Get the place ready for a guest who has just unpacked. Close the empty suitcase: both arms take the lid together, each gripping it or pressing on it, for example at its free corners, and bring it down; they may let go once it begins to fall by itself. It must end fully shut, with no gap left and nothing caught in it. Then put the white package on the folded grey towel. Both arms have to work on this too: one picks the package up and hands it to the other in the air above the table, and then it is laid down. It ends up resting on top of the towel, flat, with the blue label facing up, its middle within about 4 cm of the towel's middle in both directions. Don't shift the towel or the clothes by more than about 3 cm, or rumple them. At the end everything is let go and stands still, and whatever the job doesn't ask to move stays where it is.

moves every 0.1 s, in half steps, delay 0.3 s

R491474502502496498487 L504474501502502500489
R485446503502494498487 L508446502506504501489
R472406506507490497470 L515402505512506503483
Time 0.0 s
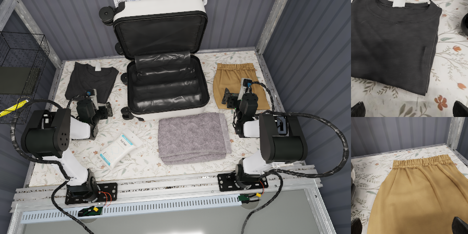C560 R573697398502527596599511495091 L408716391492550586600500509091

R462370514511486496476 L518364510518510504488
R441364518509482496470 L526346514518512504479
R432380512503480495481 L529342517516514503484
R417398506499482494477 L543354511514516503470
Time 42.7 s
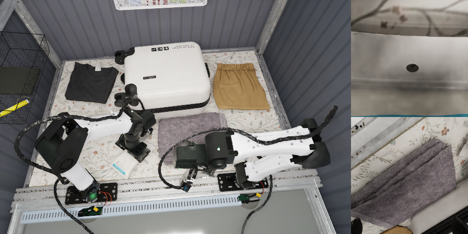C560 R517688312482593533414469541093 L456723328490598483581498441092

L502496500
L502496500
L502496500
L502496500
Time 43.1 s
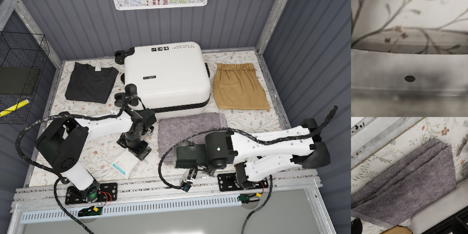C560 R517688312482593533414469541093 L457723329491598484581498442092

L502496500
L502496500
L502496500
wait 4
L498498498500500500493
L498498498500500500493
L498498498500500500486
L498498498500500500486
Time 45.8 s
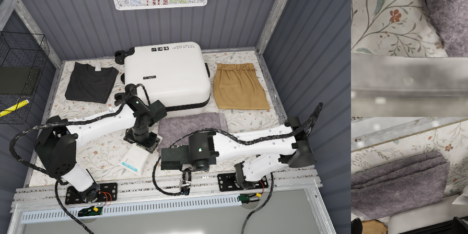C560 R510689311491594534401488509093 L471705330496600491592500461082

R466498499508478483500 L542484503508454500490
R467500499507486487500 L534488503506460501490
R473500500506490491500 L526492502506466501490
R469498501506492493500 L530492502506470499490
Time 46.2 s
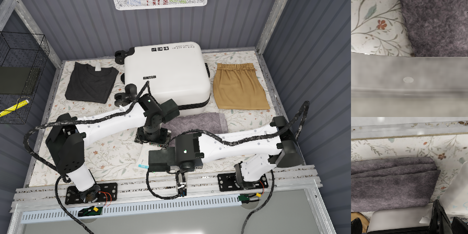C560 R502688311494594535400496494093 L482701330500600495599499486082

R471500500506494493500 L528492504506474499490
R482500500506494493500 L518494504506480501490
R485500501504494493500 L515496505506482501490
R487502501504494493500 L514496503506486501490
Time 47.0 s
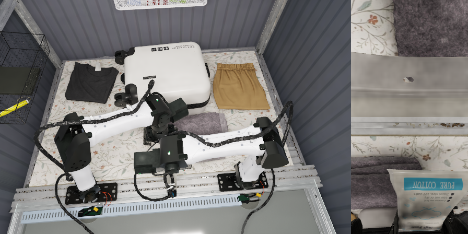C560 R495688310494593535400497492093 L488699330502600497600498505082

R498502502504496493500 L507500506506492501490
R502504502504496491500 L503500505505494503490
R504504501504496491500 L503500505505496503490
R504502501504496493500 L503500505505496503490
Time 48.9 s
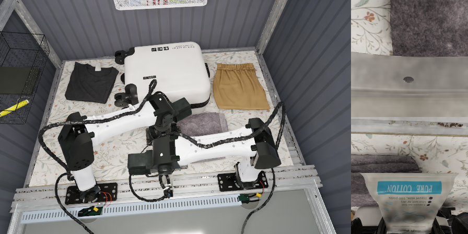C560 R493689311497593537400501490093 L491698330502600498599498510082

R497540512 L501502504
R496536507
R498536508
R498536508
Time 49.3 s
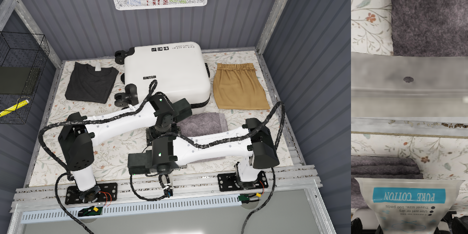C560 R492692312497593537401501490093 L490698331501600499599499511082

R498534508494502501500
R498534508494502501500
R501534506
R502532502
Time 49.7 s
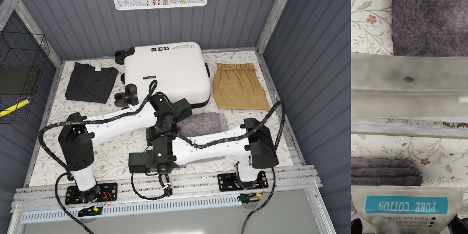C560 R492695313497593537401501489093 L490698331501600500599499511082

R502526500
R500522498
R502518498
R504518499
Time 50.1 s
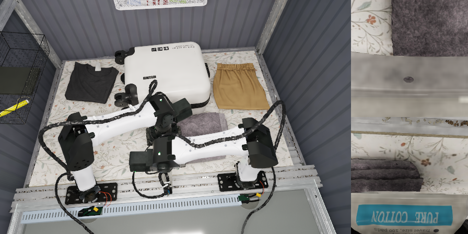C560 R492698314497593537401501489093 L491698331502600500599498511082

R504518499
R505518497
R505518497
R505518497
R505518497
R505518497
R502516498
R500510498
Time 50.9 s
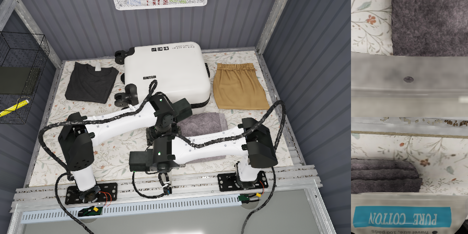C560 R492698314497593536401501489093 L491698331502600500599498511082

R500506498
R500504498
hold
hold
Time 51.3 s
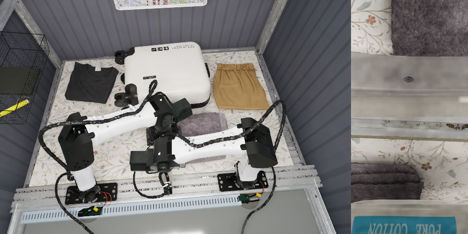C560 R492699314497594535400500490093 L491698331502600500599498511082

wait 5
R502500500500500500493
R502500500500500500493
R500500500502500500486
R500498502502500500486
R500498502502500500486
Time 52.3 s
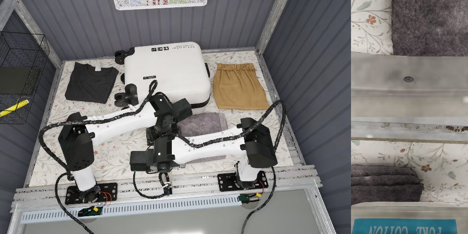C560 R492700314497594534400501490088 L491698331502600500599498511082

R500498502502500500493
R500498502502500500493
R500498502502500500493 L500500500500500500514
L500498498500500500511
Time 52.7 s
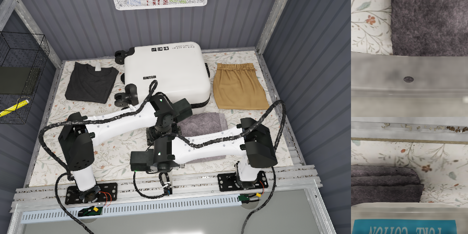C560 R492700314497594534400501490085 L491698331502600500599498511082

L500498500500500500509
hold
hold
hold
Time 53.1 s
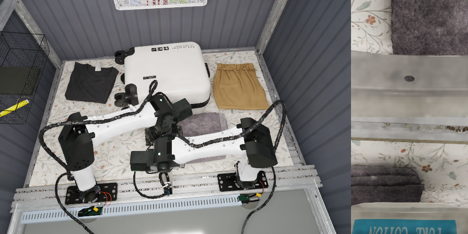C560 R492700314497594534400501490085 L491698331501600500599499511092

L500480500
L500460500
L492438498500502500500
L484420499500504498500
R509500506500510500490 L454428496500510500500
R516502512498518502490 L428436493500516500500
R516502512498518502490 L433446496500514498500
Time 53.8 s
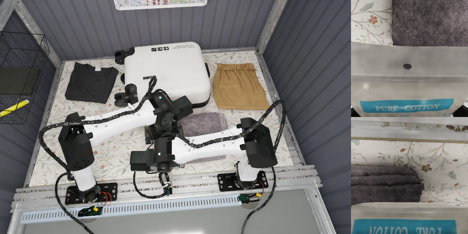C560 R492700314497594535400500490085 L491693331502600500599498511092

R523504515496522501490 L422460493502518498500
R527502516495526503490 L418478492502522500500
R531502517493530503490 L406488492500524500500
R533498519492536507490 L404484498502526498500
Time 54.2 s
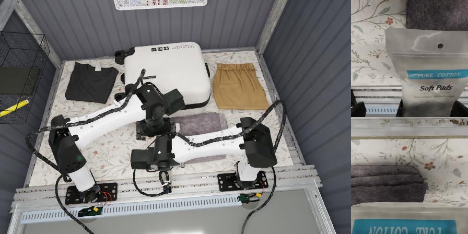C560 R493701316499594535400500497085 L482685331502600500600498505092

R535496518490538508490 L406482498505528497500
R534494514490538508490 L415484496505528497500
R536494514490542508490 L419488497505528497500
R539496517490546508490 L423490498504528499500
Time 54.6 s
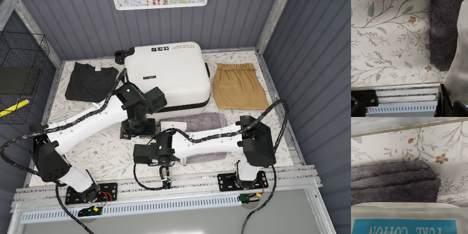C560 R497703321504594534401500513085 L467685330501600499600499496092

R543500520488552508490 L447490499502522498500
R542500521488554508490 L472490496502516498500
R538500521488556508490 L491492496502512498500
R535500518490554508490 L495494497502506498500
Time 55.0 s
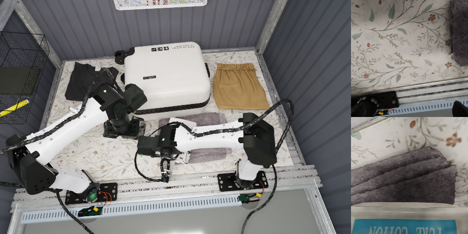C560 R503704327510595530407498537085 L455684330502600500599498485092

R532500515490554508490 L495494497
R530502515490556508490 L495494497
R525504516489556506490 L495494497
R523506515489556506490 L495494497
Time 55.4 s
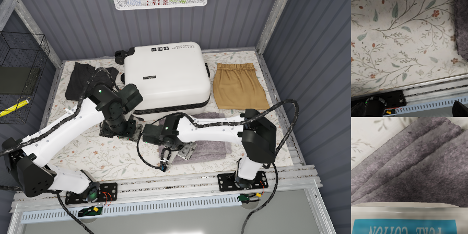C560 R507705332513596525418496558085 L454684330501600500598498482092

R517508516489556504490 L496494499
R509506516489556504490 L496496499
R502504517490556506490
R498500518492556507490
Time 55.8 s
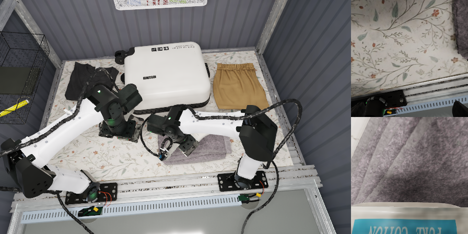C560 R511707337518597519437496578085 L454683329502600500598498481092

R496498518492556507490
R494498517492558507490
R495504515492554507490
R495510511493548505490
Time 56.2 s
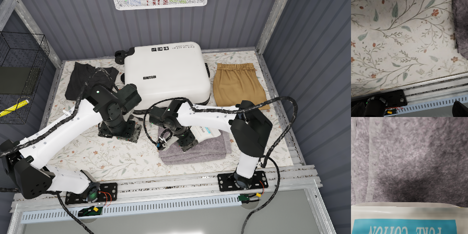C560 R512709342521597512460497592085 L454683329502600500598498481092

R495516503491536504490
R490516498493526505490
R488514497494518507490
R486512497496512507490
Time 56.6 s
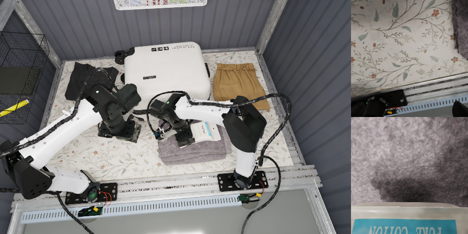C560 R513712346523597506482498598085 L454683329502600501598498481092

R488514497494510507490
R491518496495508505490
R493522492493506505490
R496520491493506503490
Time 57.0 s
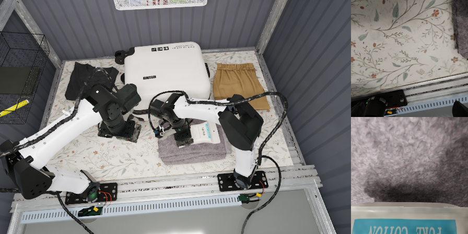C560 R513713346523597505488498599085 L454683329502600501598498481092

R496514491493504503490
R493510492495504505490
R495506493495504505490
R496506491495504505490
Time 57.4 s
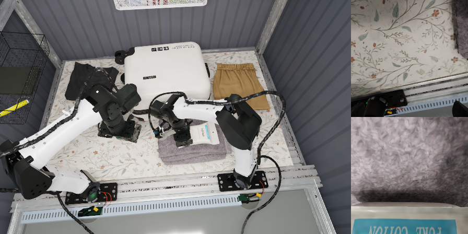C560 R512716346523597504488498599085 L454683329502600501598498481092

R495504493495504505490
R495504493495504505490
R496502491495504505490
R496502491495504505490
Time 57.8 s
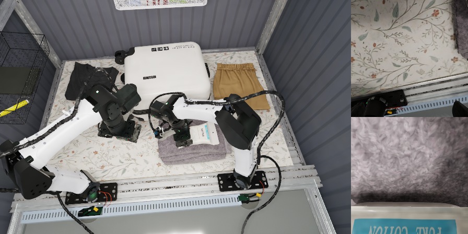C560 R512716346523597504488498599085 L454683329502600501598498481092

R495502493495504505490
R496502491495504503490
R495502493495504505490
R495502493495504505490
R496502491495504505490
R496502491495504505514
R495502493495504503509
R495502493495504503507
R495502493495504505500
R495502493495504505500
R495502493495504505500
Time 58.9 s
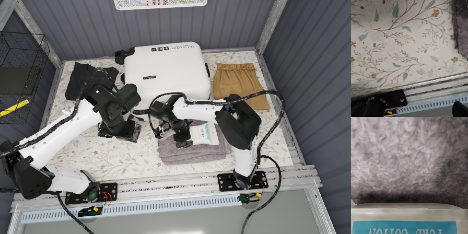C560 R512716346523597504488498599093 L454683329502600501598498481092

R495486493495504505500
R495470493495504505500
R495444493494504507500
R495420493496504509500
R510400492496504509500
R527390489496502509500
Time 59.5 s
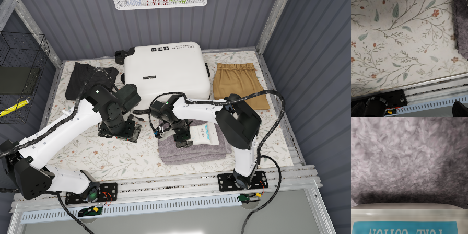C560 R513715346523597503489499599093 L454683329502600501598498481092

R552392485496502507500
R569400482495500505500
R574416479493498503500
R572430479494496501500
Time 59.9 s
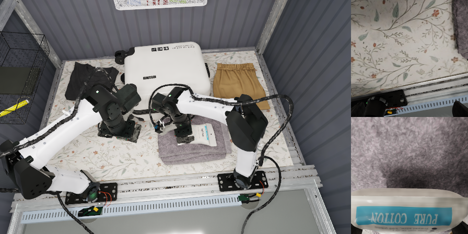C560 R515703347519598504492498600093 L454683329502600501598498481092

R549454480494494499500
R529474482494494499500
R514488485494494499500
R509492488494496499500
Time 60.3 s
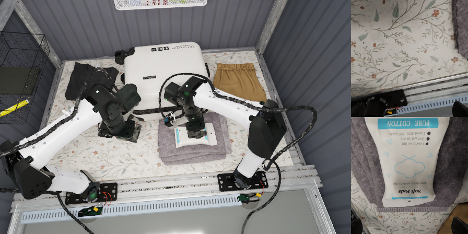C560 R525692346517598504493498600093 L454683329502600501598498481092

R509492488
R506492489
R506492489
R506492489
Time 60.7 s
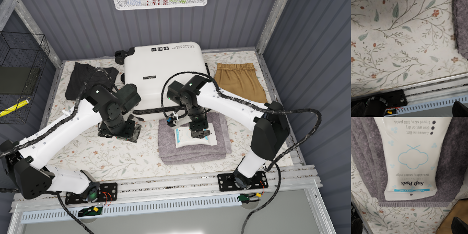C560 R526691346518598503492499600093 L454683329502600501598498481092

R506492489
R506492491
R506492491
R504492491
R504492493
R502492492
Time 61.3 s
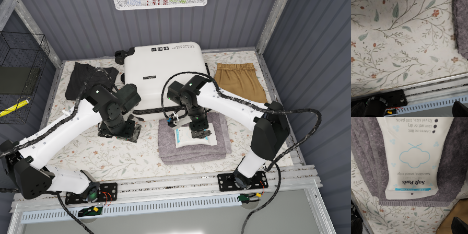C560 R526691345519598502491499600093 L454683329502600501598498481092

R502492492
R501492494
R501492494
R501492494
R501492494
R501492494
R501492494
R499494496
R498494498
R498494500
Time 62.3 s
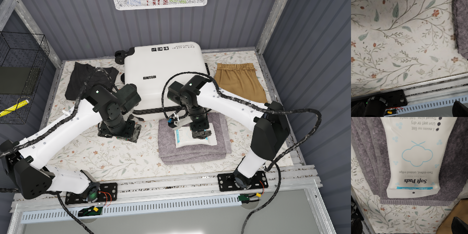C560 R527691345519598501491501600093 L454683329502600501598498481092

R498494500
R498494500
R498494500
R498494500
R498496500
R498496502
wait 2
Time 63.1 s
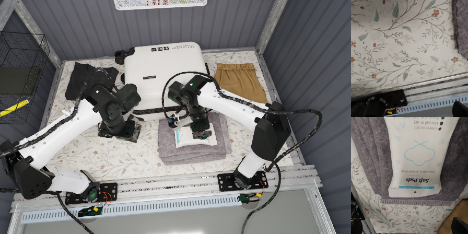C560 R527691344519598501491501600093 L454683329502600501598498481092

hold
hold
hold
hold
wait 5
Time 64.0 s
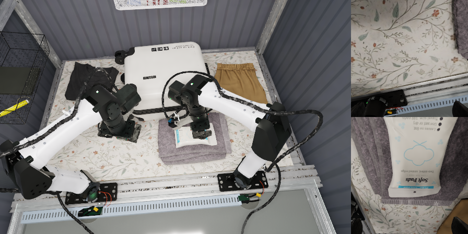C560 R527690344518598501491500600093 L454683329502600501598498481092

hold
hold
hold
hold
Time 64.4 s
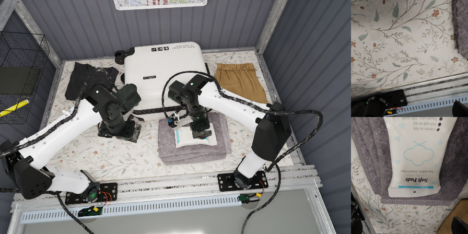C560 R527690344518598501491500600093 L454683329502600501598498481092

hold
hold
hold
hold
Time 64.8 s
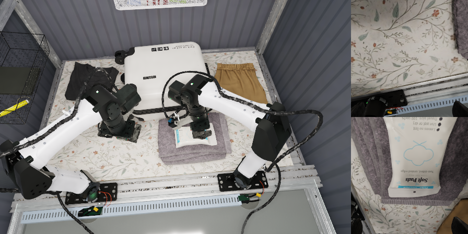C560 R527690344518598501491500600093 L454683329502600501598498481092

done
